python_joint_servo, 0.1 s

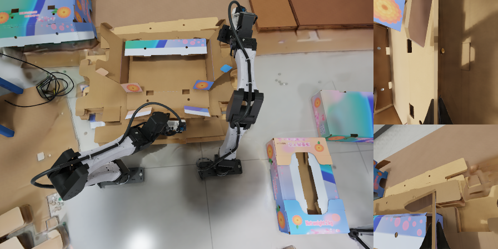R joints -10 113 110 -32 -22 16, 564 -269 289, 82 23 -52, -2 -90 -43, 3. L joints -53 66 31 -4 -18 58, 240 -2 133, 70 -40 -59, -64 2 -77, 3. Camera -151 -29 1017, 36 -6 -93, -8 -100 3
right.servo_j([-0.180, 1.975, 1.921, -0.552, -0.378, 0.274])
right.gripper.move(0.003)
left.servo_j([-0.933, 1.145, 0.535, -0.073, -0.322, 1.014])
left.gripper.move(0.003)

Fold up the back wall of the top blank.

right.servo_j([-0.140, 1.956, 1.905, -0.555, -0.278, 0.224])
right.gripper.move(0.000)
left.servo_j([-0.832, 1.192, 0.744, -0.352, -0.145, 0.985])
left.gripper.move(0.000)
